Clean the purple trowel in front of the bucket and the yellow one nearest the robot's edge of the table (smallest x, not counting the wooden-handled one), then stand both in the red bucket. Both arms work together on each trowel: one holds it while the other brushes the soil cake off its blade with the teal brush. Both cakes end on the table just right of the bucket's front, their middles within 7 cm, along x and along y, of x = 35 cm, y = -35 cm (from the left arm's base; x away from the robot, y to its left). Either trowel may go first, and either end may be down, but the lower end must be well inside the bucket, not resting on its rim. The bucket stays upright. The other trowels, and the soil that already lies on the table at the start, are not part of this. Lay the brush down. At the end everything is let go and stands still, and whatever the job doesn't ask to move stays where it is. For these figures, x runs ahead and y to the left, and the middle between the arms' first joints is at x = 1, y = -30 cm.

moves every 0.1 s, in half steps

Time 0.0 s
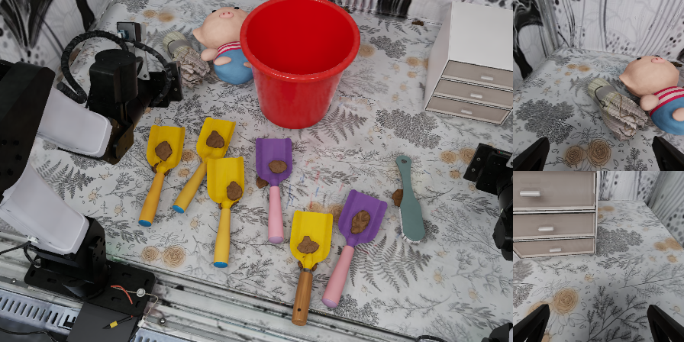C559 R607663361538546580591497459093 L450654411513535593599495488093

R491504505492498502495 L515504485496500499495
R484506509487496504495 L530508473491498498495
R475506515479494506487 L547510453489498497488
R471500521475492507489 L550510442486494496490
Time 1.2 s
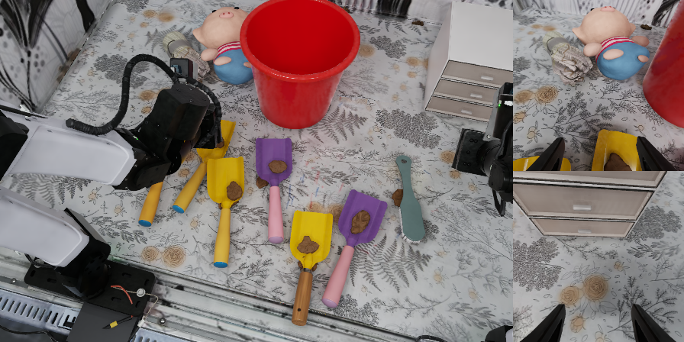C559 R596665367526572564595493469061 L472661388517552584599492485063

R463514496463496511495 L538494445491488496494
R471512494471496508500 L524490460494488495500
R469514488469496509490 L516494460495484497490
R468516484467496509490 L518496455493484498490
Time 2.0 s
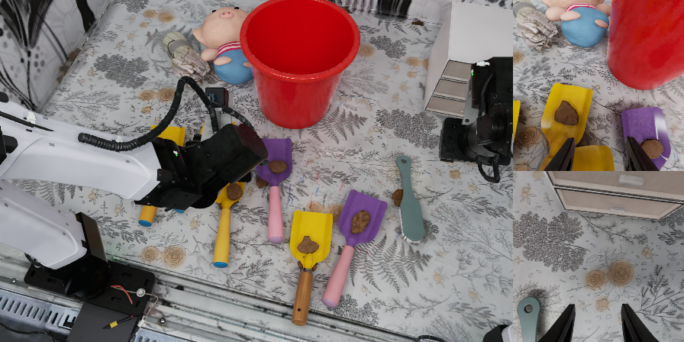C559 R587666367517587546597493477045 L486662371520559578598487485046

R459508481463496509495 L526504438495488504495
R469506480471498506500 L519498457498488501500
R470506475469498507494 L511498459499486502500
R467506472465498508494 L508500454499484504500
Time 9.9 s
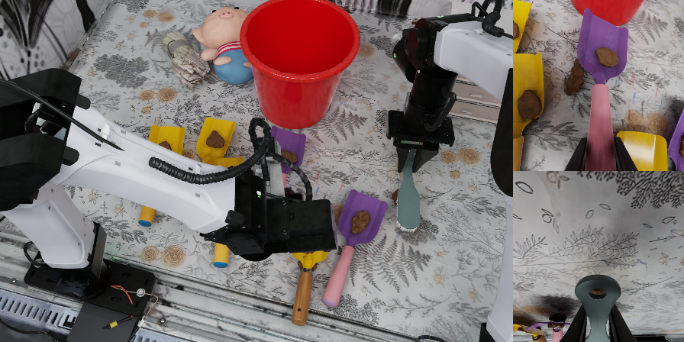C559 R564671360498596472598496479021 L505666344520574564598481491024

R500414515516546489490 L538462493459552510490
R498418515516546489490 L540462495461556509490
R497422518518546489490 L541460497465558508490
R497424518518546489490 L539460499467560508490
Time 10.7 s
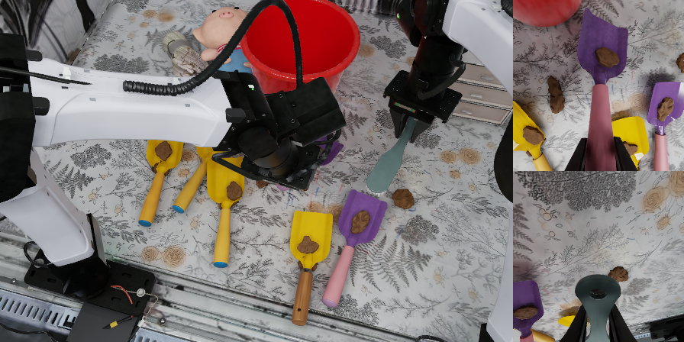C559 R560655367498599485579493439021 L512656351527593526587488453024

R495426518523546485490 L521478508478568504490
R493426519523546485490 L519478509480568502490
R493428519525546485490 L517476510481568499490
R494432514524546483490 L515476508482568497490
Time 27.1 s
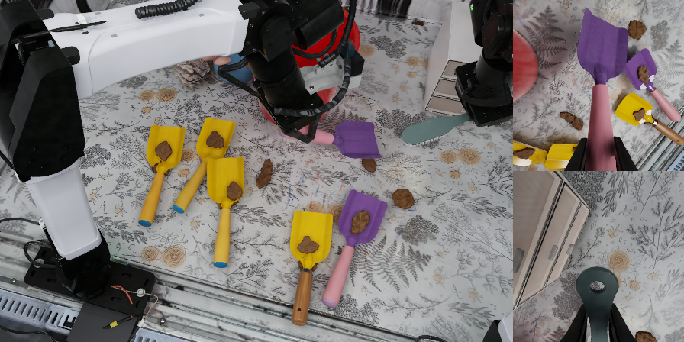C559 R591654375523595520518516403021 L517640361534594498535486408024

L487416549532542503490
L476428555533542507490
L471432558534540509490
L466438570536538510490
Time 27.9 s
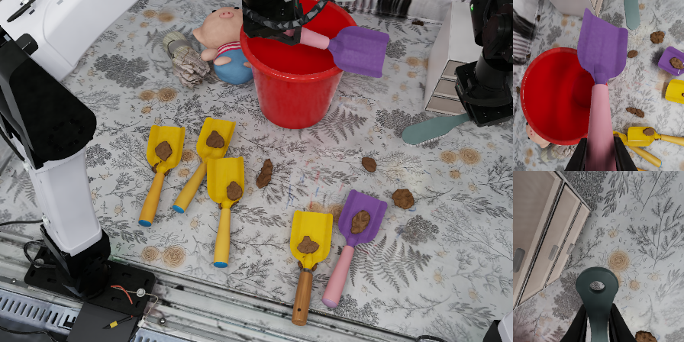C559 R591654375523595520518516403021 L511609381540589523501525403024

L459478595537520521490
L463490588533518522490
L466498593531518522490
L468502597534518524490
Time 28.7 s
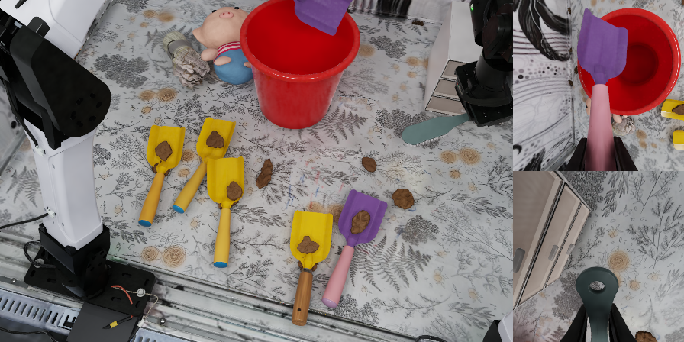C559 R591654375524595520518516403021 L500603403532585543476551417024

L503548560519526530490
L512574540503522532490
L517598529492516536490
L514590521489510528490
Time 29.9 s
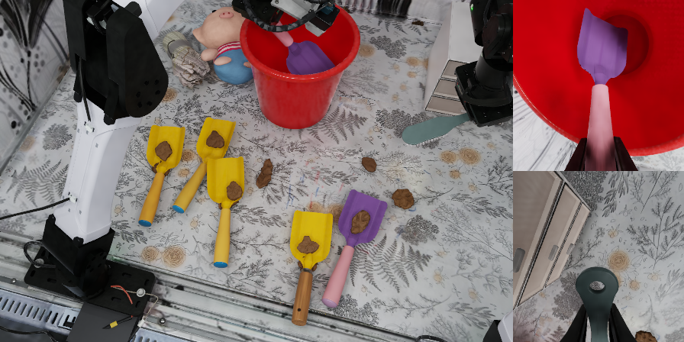C559 R591654375524595520518516403021 L505631409508595529450529419024

L502562520494496516490
L501562518494498514490
L498560513494496514490
L497552511496496514490
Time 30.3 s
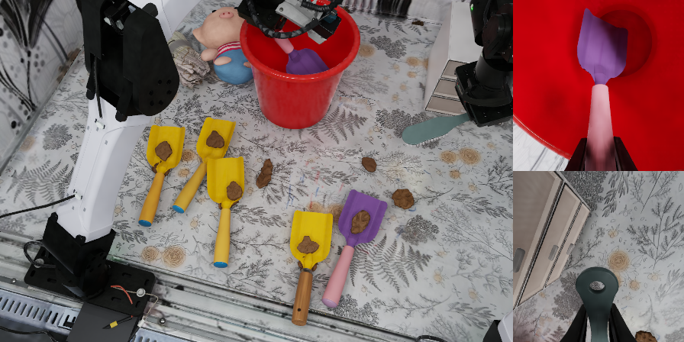C559 R591654375524595520518516403021 L506637411505596528449526418024

L497552511496496514490
L499550513495496512490
L497546511495496512490
L496544509495496512490
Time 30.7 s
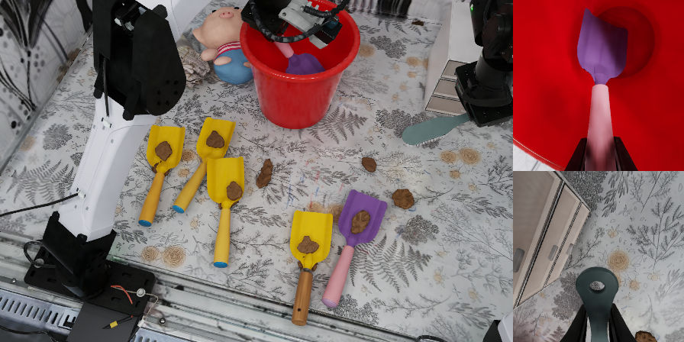C559 R591654375524595520518516403021 L506640412502596527448524418024

L496546507495496512490
L493542506495496512490
L493542506496496509490
L495540506496496509490
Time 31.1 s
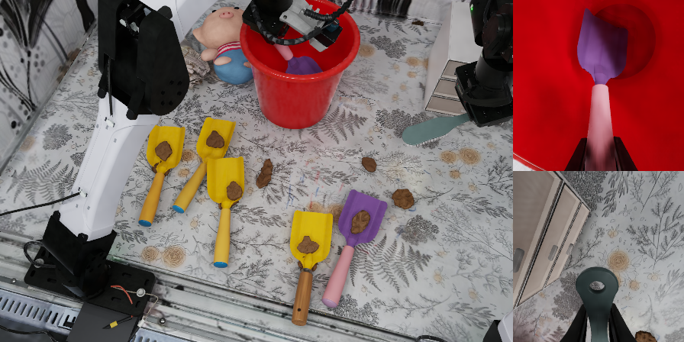C559 R591654375524595520518516403021 L506642413501596526448523418024

L495538506496496509490
L493536506496496509490
L495536506496496509490
L495536506496496509490
L495534506496496509490
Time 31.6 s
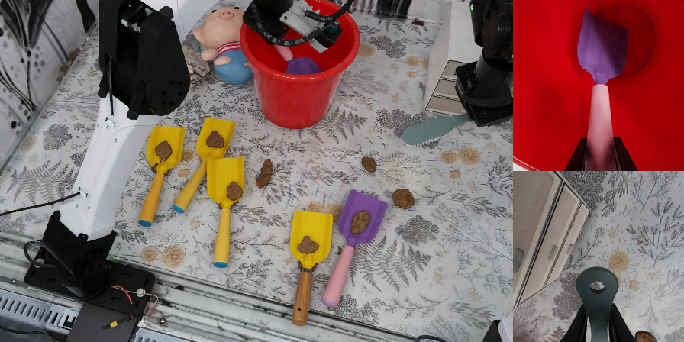C559 R591654375524595520518516403021 L507642413500596526448522418024

L495534504496496507490
L493532504496496507490
L493532504496496507490
L495532504496496507490
L495532504496496507490
L494532502496496507490
L495532504496496507490
L495532504496496507490
L495532504496496507490
L494532502496496507490
L494532502496496507490
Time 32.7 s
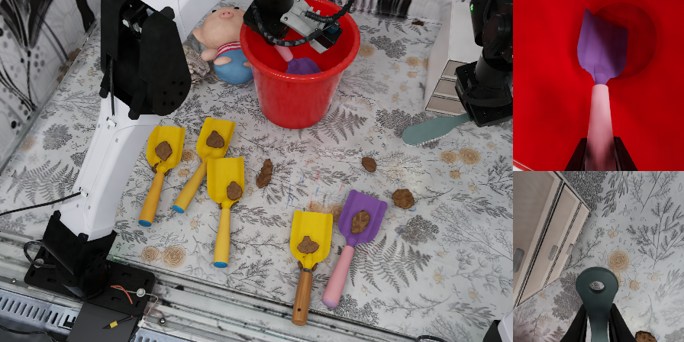C559 R591654375524595520518516403021 L507643413500597526447522418024

L494530502496496507490
L494528502498496507490
L494528502498496507490
L494528502498496507490
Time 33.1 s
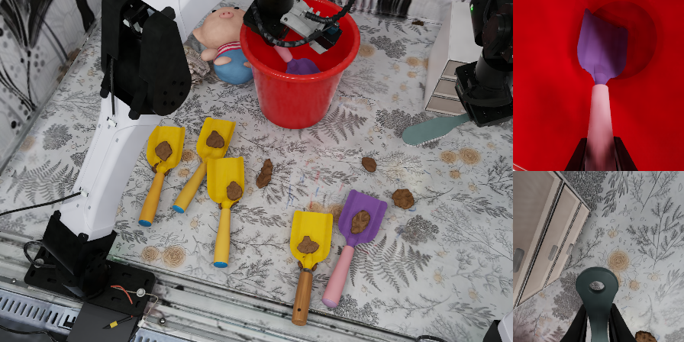C559 R591654375524595520518516403021 L506643413499597526448522418024

L495526504498496507490
L495526504497496505490
L495524504497498505490
L496520501
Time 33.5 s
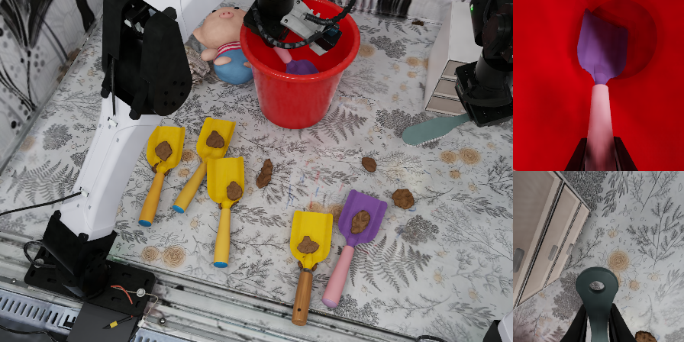C559 R591654375524595520518516403021 L506644413498597526448521417024

L498520501
L498520501
L497526503
L497532503
L496534501
L497532503
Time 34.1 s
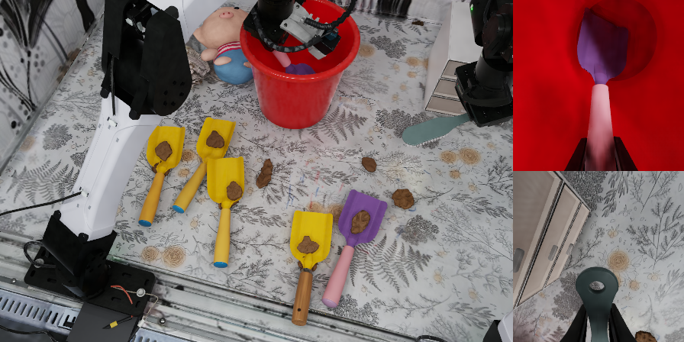C559 R591654375524595520518516403021 L506646413497597525448520417024

L499526502499498502521
L499526502499498502521
L499524502499498502518
L498522501
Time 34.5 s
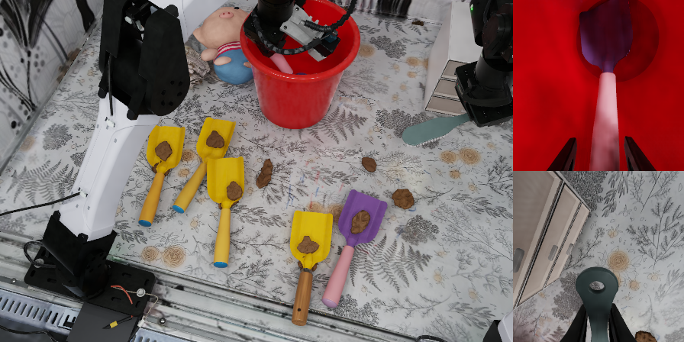C559 R591654375524595520518516403021 L506647413498597526448521417043

L498516501
L498514501
L498506501
L498498501
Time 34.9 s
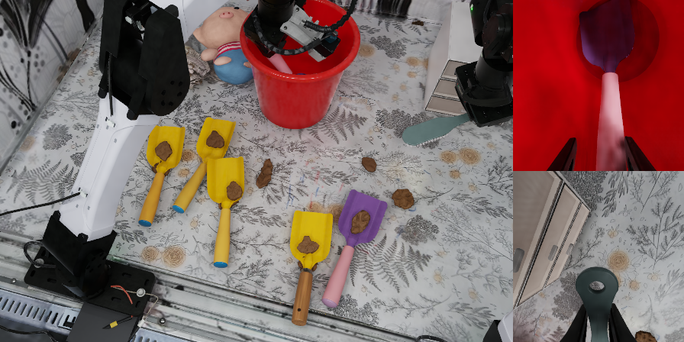C559 R591654375524595520518516403021 L506647413498597526448521417043

L495480497500498500500
L494464495501498498500
L488446487502500493500
L486424479504500486500
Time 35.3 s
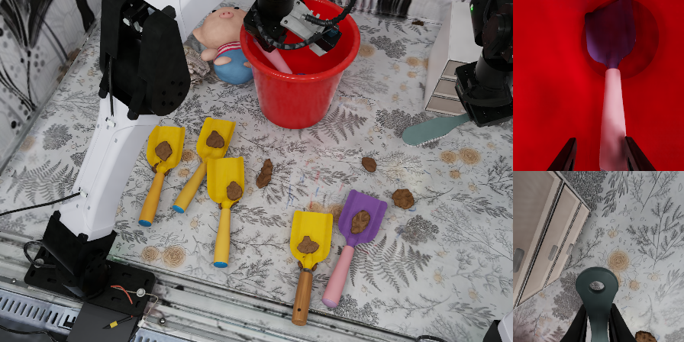C559 R591654375524595520518516403021 L506644413499596527448522418043

L483404470507500481500
L479388464510500478500
L480402466512488478500
L482430472513476480500
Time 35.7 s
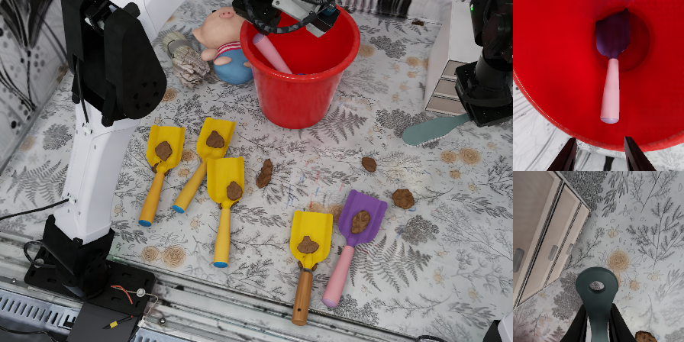C559 R591654375524595520518516403021 L505630409507594532450531419043

L485462471511462482500
L493476469513454482500
L494482458515448481500
L494478452517444480500
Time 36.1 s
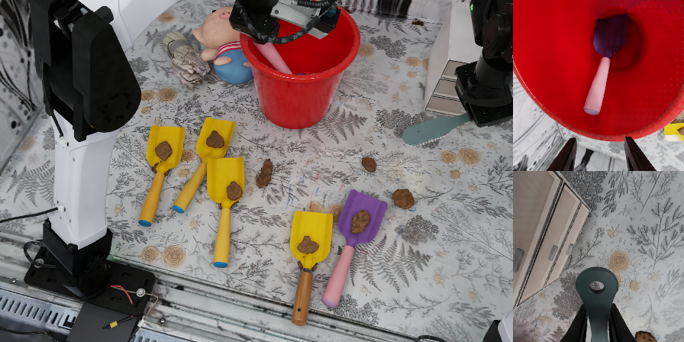C559 R591654375524595520518516403021 L502628402506593536467535412043

L488478445519442478500
L486482444521438477500
L482494437519438478500
L483500434518438476500
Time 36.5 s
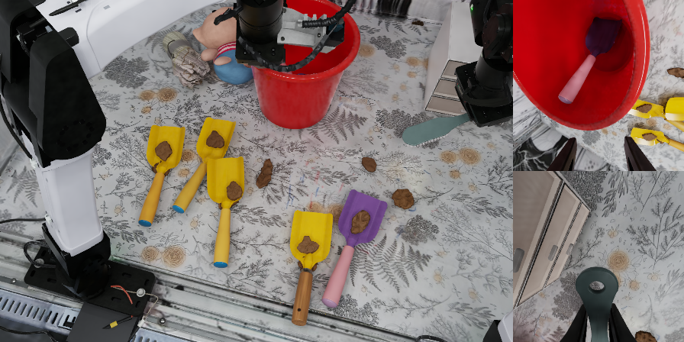C559 R591654375524595520518516403021 L500629388502591542495542409043

L486498460515452481500
L485500461517454479500
L485504454517452479500
L481504457515458481500
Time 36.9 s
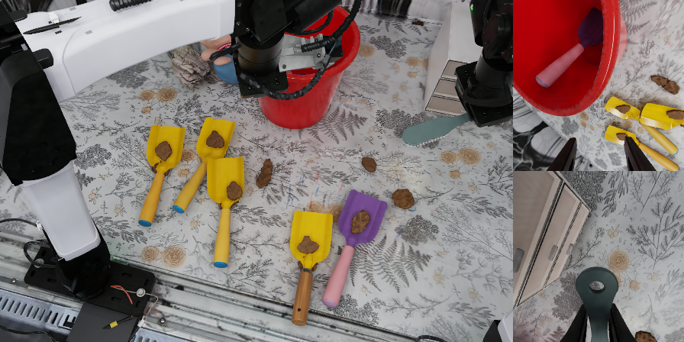C559 R591654375524595520518516403021 L499632378499589545515545412043

L486504450515458479500
L483510449516456477500
L479510456515458481500
L480514452517458479500
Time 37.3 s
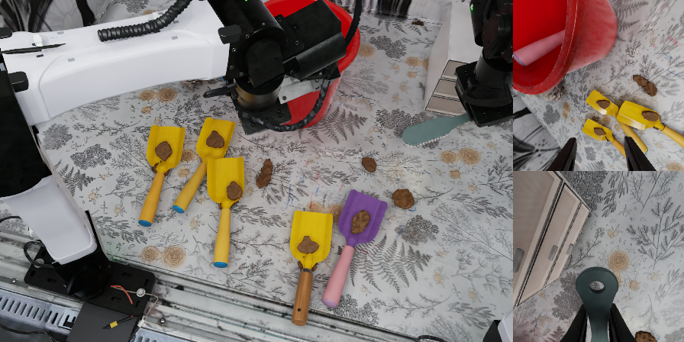C559 R591654375524595520518516403021 L497635368498588548532546417043

L479514448518456476500
L476516453517460479500
L477516450516458475500
L477520448517456472500
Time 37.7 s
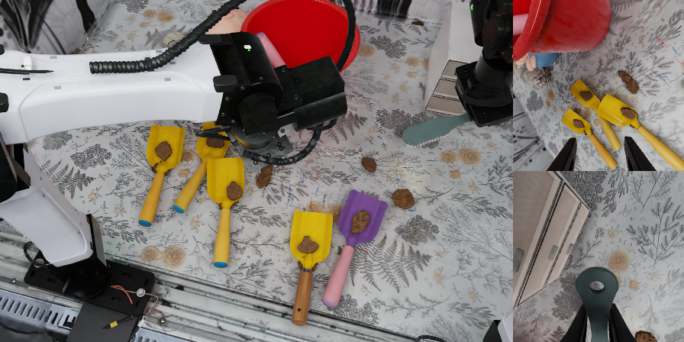C559 R591654375524595520518516403021 L496639358497586551545546424043

L475520455516458477500
L474522453518458474500
L474524451519458472500
L470522461518460474500
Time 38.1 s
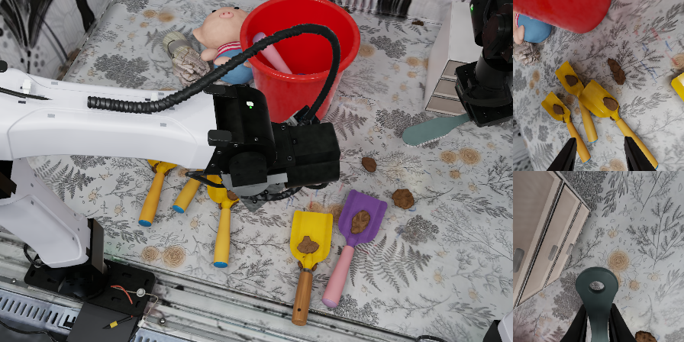C559 R591654375524595520518516403021 L493645348497584554561544434043

L471522458518460470500
L471526456520458467500
L472522467519464472500
L473526464520462469500
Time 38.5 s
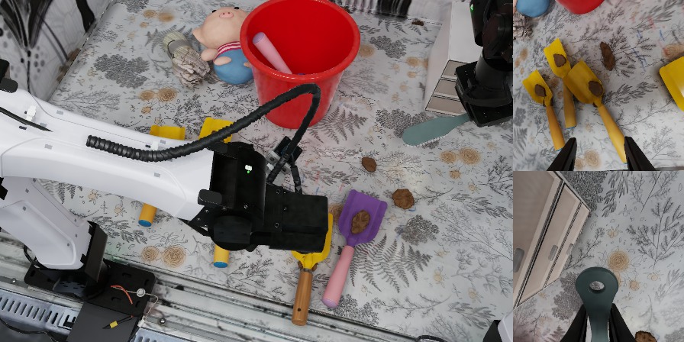C559 R591654375524595520518516403021 L490651336499582557576538447043

L474530466521458465500
L475526478519464472500
L475530480519466472500
L478530488521466473500
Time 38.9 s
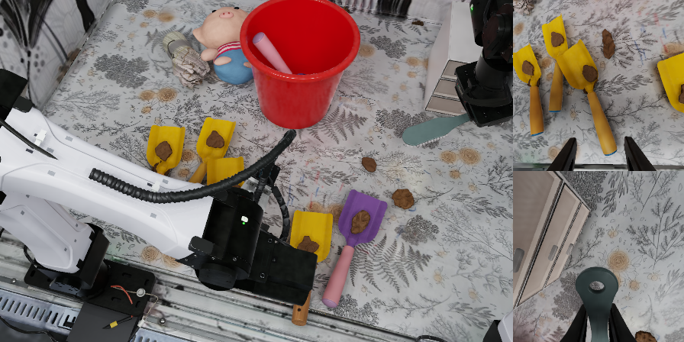C559 R591654375524595520518516403021 L487656330502580560587529459043

L476532490522470475500
L480530495521472477500
L483524505521474477500
L486518510519478480500
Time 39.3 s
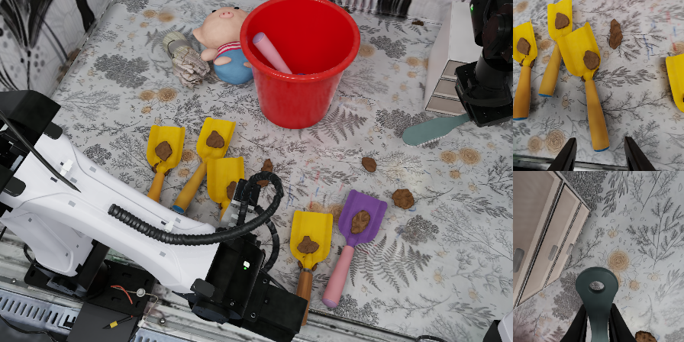C559 R591654375524595520518516403021 L485662325502576565594521472043

L487514512518482484500
L486512510517486487500
L487506514516490491500
L485508515517490493500
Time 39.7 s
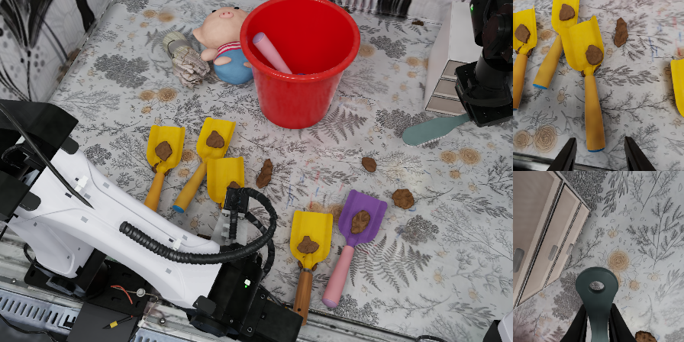C559 R591654375524595520518516403021 L485665324503574567597513481043

L486508517517490495500
L484510517517490495500
L485506519516494497500
L487498518515496500500
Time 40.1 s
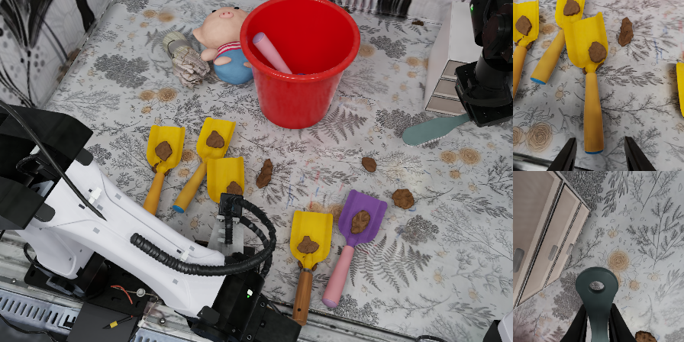C559 R591654375524595520518516403021 L484667324503573569599509487043

L489494518513500502500
L489494518514500504500
L489494518514502504500
L487494518514502506500
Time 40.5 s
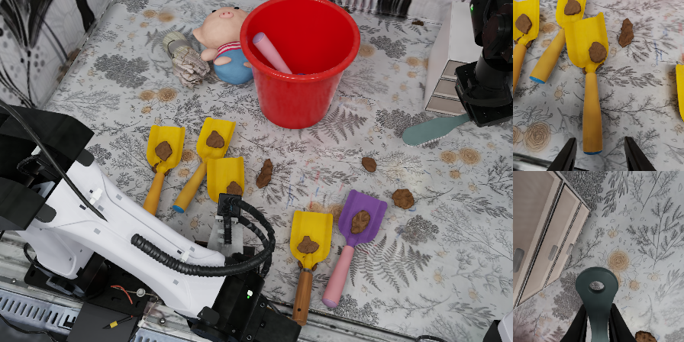C559 R591654375524595520518516403021 L484667324503572569599507488043

L487494518514502506500
L487494518512502507500
L487494518512502507500
L487494518512502507500
L485494519513502509500
L485494519513502509500
L485494519513502509500
L485494519513502509500
L485494519513502509500
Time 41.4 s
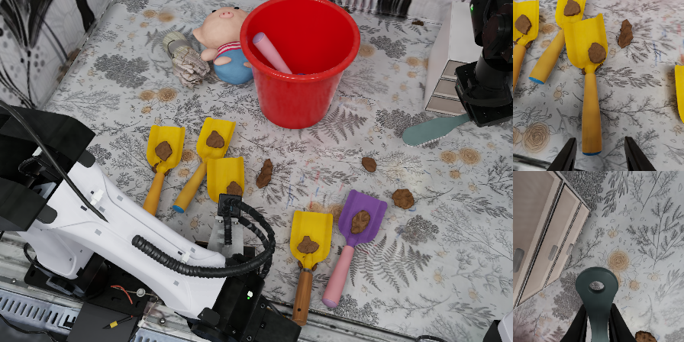C559 R591654375524595520518516403021 L484667324504572570599507487043

L486494517512502507500
L487494512510502505500
L490494509506500505500
L493494506
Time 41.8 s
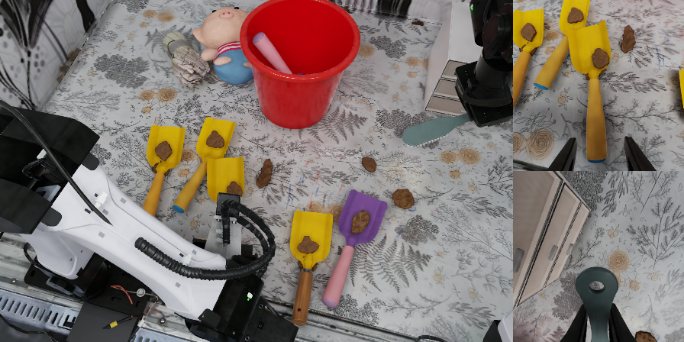C559 R591654375524595520518516403021 L483667326503569572599509487043

L493496504
L495496504
L495496504
L495496504
L495496504
L495496504
L497496503
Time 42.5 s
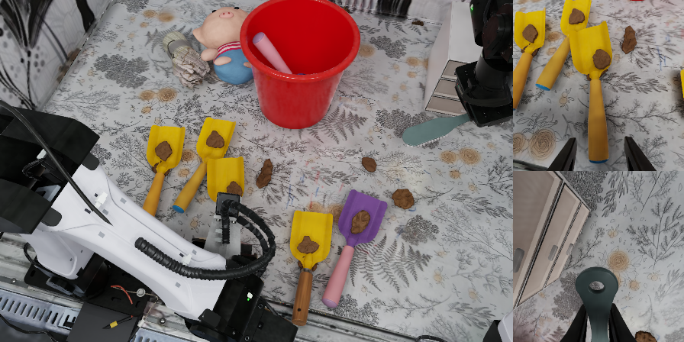C559 R591654375524595520518516403021 L483667326502569572599510487043

L496498501
L498498501
L493506510503500495500
L489514518501500489500
L488534522500500485500
